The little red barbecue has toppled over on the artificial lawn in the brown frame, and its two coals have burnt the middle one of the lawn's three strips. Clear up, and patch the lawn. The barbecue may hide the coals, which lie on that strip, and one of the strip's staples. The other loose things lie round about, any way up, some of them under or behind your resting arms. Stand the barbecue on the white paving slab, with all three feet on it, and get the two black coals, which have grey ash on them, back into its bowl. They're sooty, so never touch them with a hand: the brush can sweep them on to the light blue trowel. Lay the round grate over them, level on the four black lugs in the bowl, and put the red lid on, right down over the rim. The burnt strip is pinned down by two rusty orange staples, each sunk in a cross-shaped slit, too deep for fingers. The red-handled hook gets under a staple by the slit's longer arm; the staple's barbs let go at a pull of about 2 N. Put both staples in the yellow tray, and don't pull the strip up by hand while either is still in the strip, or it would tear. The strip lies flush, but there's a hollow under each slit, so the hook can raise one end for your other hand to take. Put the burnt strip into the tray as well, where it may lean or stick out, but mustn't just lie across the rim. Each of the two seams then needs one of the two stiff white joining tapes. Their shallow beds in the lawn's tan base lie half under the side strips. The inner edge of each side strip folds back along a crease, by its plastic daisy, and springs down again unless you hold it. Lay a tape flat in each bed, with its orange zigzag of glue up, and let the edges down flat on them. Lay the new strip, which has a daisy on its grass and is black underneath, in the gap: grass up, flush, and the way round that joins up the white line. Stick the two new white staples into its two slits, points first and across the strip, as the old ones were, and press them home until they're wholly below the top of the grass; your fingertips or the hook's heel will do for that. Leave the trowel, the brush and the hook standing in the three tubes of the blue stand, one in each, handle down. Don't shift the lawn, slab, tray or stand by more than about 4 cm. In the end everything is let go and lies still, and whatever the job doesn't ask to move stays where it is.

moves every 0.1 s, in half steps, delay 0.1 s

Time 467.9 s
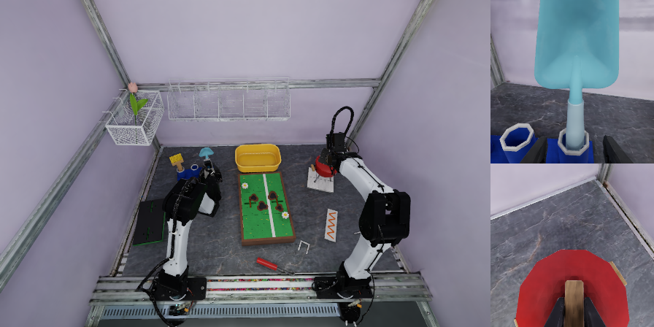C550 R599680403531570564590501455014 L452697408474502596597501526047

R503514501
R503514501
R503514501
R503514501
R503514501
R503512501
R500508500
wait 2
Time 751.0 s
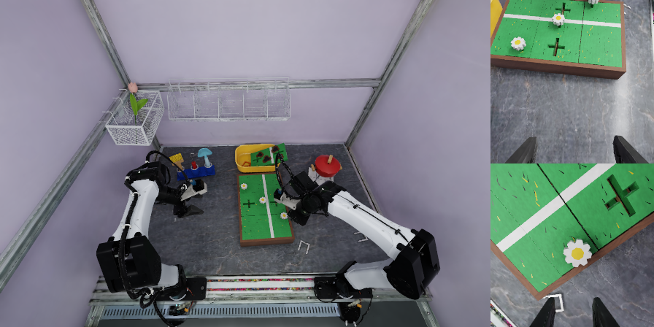C550 R547691334479597515555499584029 L458673338569571512517500402064

R563538440498486501500
R554538444501486502500
R543534454499486503500
R535534459499488503500
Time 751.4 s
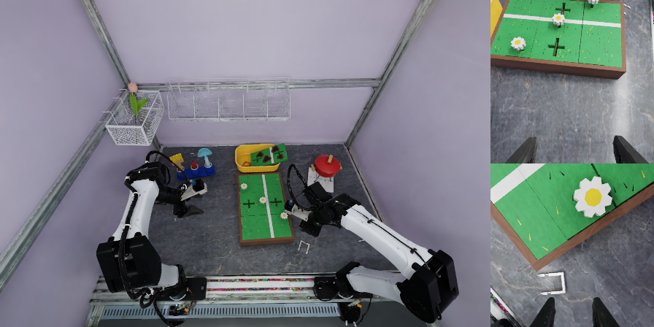C550 R557697325479597514551499586029 L458673338569571512517500402064

R528530466499488503500
R526532468499490503500
R520526472499492503500
R516522477499492503500
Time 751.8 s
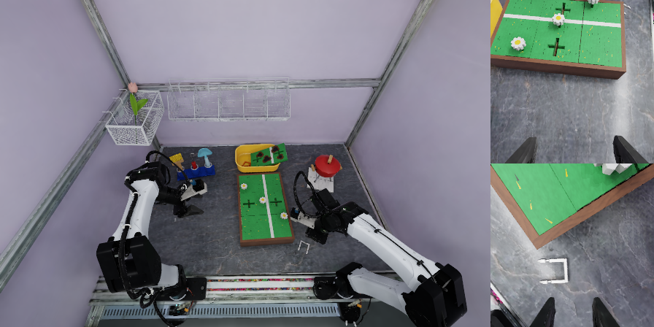C550 R562701321479597513548499588029 L458673338569571512517500402064

R513520479499494503500
R511520480499494503500
R511520480
R509518482
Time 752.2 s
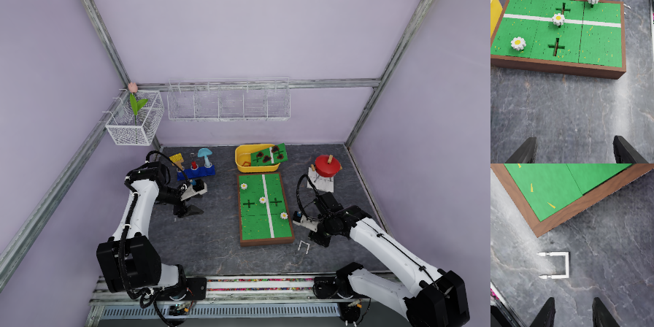C550 R564702319478597513546499589029 L458673338569571512517500402064

R509518482
R509518482
R506516484
R503514486
